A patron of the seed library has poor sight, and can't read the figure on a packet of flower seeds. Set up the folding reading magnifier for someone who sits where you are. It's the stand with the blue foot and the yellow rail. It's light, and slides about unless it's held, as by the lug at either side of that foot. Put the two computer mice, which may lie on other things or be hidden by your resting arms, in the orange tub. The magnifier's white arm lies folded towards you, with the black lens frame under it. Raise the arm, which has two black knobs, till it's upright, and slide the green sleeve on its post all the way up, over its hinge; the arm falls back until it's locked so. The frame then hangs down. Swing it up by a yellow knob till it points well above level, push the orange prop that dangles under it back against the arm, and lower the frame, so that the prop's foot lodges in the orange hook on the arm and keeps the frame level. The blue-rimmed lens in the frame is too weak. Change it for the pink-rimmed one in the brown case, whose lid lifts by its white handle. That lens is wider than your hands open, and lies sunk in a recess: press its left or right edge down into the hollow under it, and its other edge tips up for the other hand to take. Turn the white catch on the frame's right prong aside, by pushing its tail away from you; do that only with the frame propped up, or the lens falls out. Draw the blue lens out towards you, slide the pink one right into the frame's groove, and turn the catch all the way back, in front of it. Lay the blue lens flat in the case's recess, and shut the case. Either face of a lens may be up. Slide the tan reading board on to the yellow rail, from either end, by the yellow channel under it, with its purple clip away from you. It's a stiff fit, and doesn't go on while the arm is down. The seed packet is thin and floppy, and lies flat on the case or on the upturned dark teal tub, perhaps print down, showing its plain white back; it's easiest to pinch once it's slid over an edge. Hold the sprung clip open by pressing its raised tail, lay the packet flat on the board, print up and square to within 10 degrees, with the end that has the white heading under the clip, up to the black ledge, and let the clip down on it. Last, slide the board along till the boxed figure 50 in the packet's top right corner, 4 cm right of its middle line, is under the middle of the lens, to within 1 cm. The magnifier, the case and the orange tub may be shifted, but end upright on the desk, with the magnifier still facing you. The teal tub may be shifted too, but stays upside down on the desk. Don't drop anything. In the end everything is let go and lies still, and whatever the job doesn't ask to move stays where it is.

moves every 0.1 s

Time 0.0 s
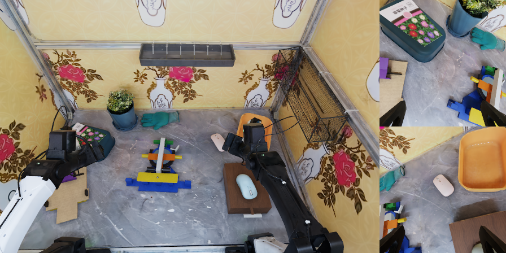C550 R549679376493568573593532480093 L410679364498574567590472534093

R503505492495495497492
R507510483490490494492
R510513476486486492500
R508512472484483491500
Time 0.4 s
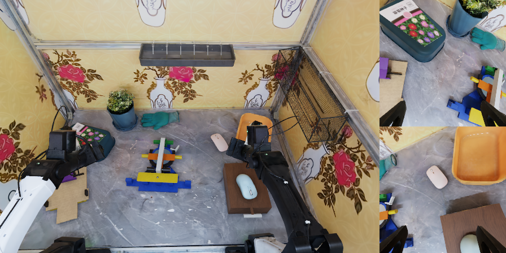C550 R552683371492575565595525482085 L410679364498574567590472534093

R506509472484481491500
R506511471483480490500
R506514469482480490500
R507515468482480490500
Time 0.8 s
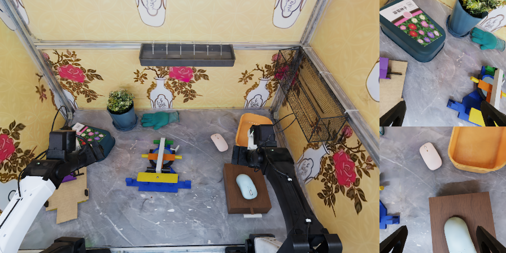C550 R556687363491586551599514494085 L410679364498574567590472534093

R507514467482480491500
R508513468482480491500
R507512470483481492500
R506510473484482493500
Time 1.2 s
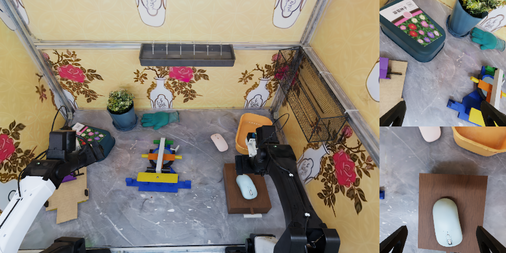C550 R559691354491594534599506509085 L410679364498574567590472534093

R505507476486485494500
R503503483491489495500
R504502485492491496500
R505502487493492496500
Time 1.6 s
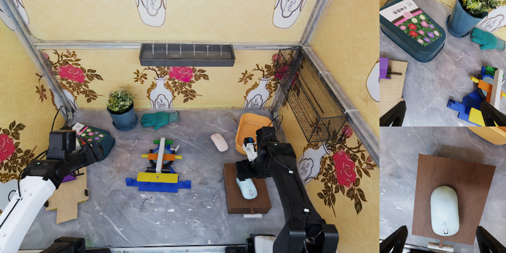C550 R560693350491597524598504519085 L410679364498574567590472534093

R505502487493493496500
R505502488493493496500
R505502488493494496500
R506502488493494496500
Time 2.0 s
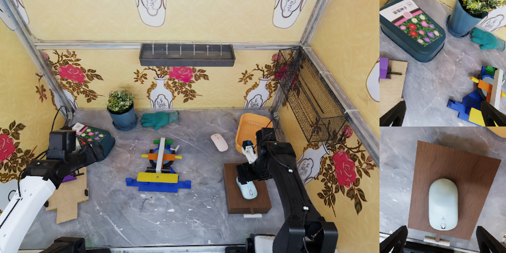C550 R561695347493598518597503524085 L410679364498574567590472534093

R505501490494495496500
R504499493496496497500
R503498495497497498500
R502498496498498499500
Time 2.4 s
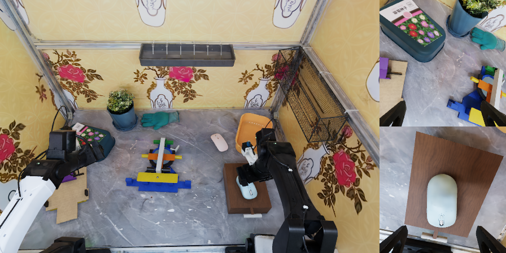C550 R561695346494599516596501527085 L410679364498574567590472534093

R502498496
R502498496
R501498497
R501498498
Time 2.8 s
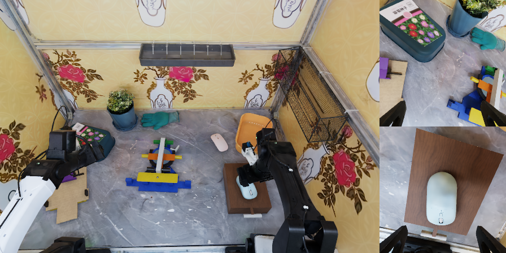C550 R562695345495599515596501528085 L410679364498574567590472534093

hold
hold
hold
hold
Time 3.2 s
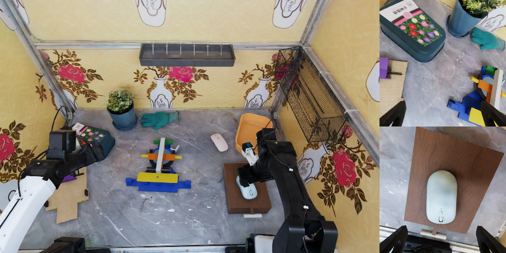C550 R562695344495599514596501528085 L410679364498574567590472534093

hold
R498512503500503500500
R497525504500505500500
R497524504500505500500
R497527503500505500500
R497524507502505500500
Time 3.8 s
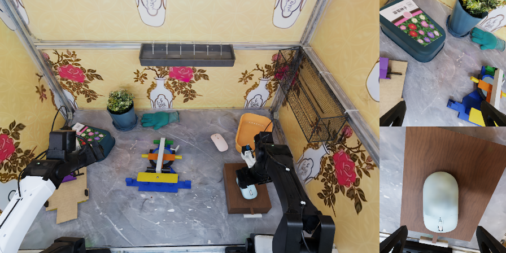C550 R562701345495599513597501524085 L410679364498574567590472534093

R496526506502505500500
R497520505501504500500
R497517505502502500500
R498515505
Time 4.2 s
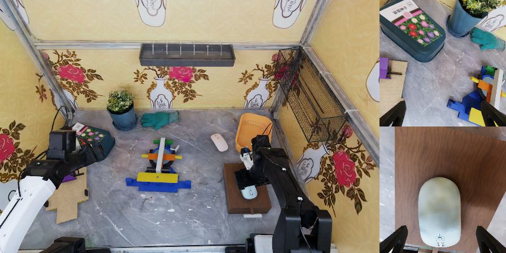C550 R562706346496599513598501522085 L410679364498574567590472534093

R497517503
R497516502
R497515502
R497514501
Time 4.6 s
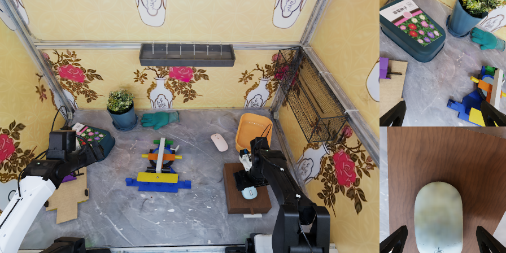C550 R561710347496599514598501522085 L410679364498574567590472534093

R497514501
R497513501
R498510500
R498507499
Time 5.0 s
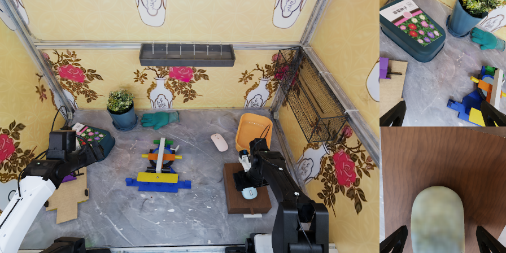C550 R561712347496599514598501522085 L410679364498574567590472534093

R498506498
R498506498
R498506497499501500495
R498505498499501500495
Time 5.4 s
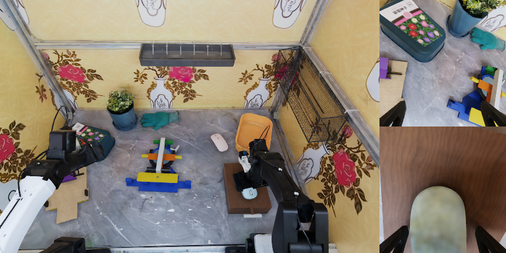C550 R561713347496599514598501522082 L410679364498574567590472534093

R498503499500501500490
R499502500500501500490
R500501500500500500490
R500499500500500500490
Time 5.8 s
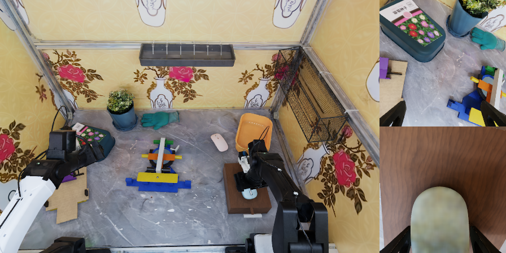C550 R561713347496599514598501521068 L410679364498574567590472534093

R500499500500500500490
R500499500500500500490
R500500500500500500490
R500499500500500500490
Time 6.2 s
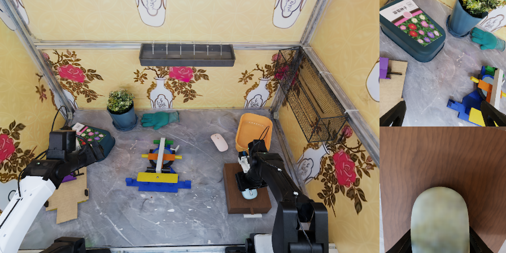C550 R561713347496599514598501521059 L410679364498574567590472534093

R500499500500500500495
R500499500500500500495
R500500500500500500495
R500500500500500500505
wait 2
R500482500
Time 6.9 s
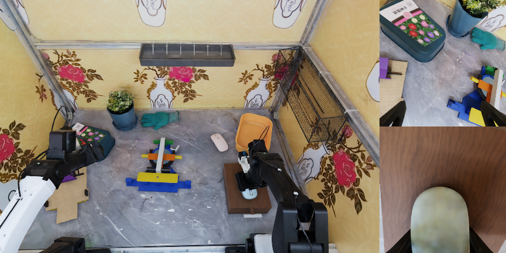C550 R561713347496599514598501521058 L410679364498574567590472534093

R500464499
R502461515501494500500
R504467528503488499500
R505482527501486499500
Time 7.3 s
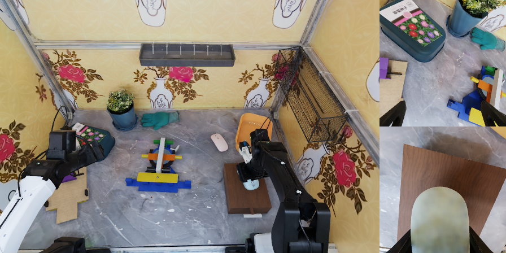C550 R561703353496599517597499526058 L410679364498574567590472534093

R507491529500483499500
R508490533501481499500
R506487533503482499500
R506488537504480499500
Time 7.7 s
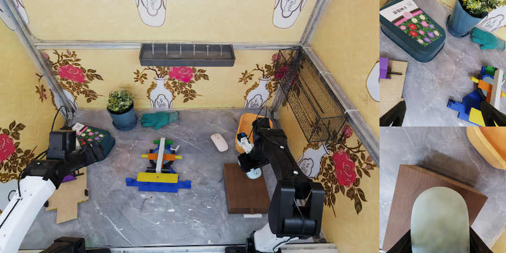C550 R564701364497599516591497540058 L410679364498574567590472534093

R506490537504479500500
R506492534503481500500
R507494535503480500500
R508495537503479500500
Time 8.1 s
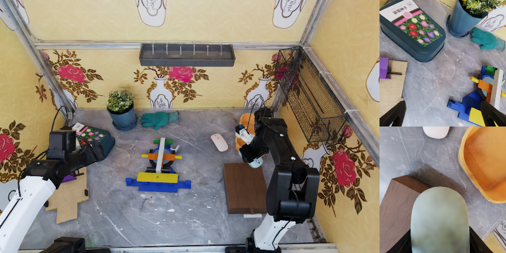C550 R567699375496598518583493555058 L410679364498574567590472534093

R507495532503481501500
R508498533504480500500
R509499534504479500500
R508499531504481500500
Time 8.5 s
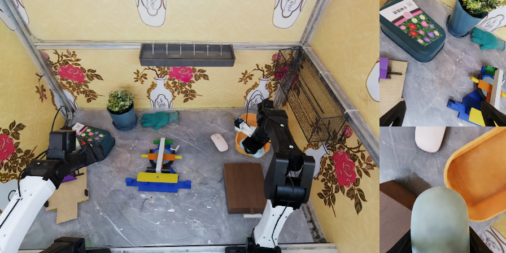C550 R571700387495598520572490569058 L410679364498574567590472534093

R510502533504480500500
R511504534504479499500
R509502530504482500500
R510505529504481500500
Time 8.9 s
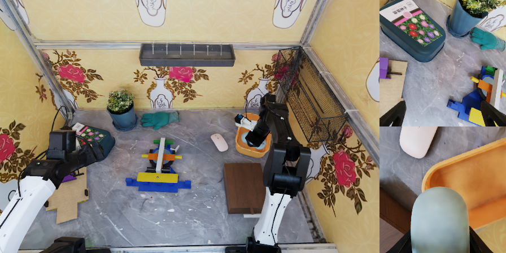C550 R575702397494598521559486579058 L410679364498574567590472534093

R509506526503481500500
R510505527504482500500
R506505518503486501500
R504505513502488501500
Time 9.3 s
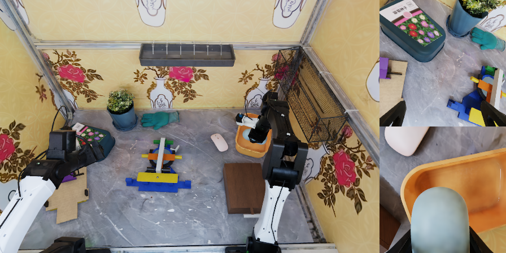C550 R579704404494597523547483586058 L410679364498574567590472534093

R504503513502489501500
R504502515503490501500
R504504512502491502500
R504504509501492502500
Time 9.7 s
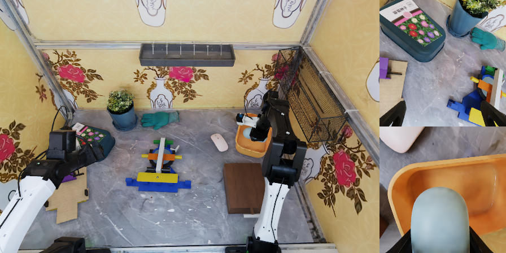C550 R581705408493597524540481590058 L410679364498574567590472534093

R503502509502492502500
R503502509502493502500
R502502509502493502500
R502502508501494502500
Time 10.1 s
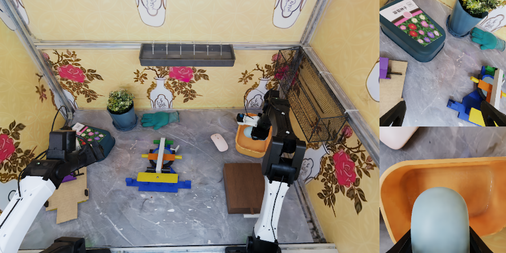C550 R582706411493597525535479591058 L410679364498574567590472534093

R501502505501496503500
R500501502500497503500
R499500501500498503500
R499500501500498503500
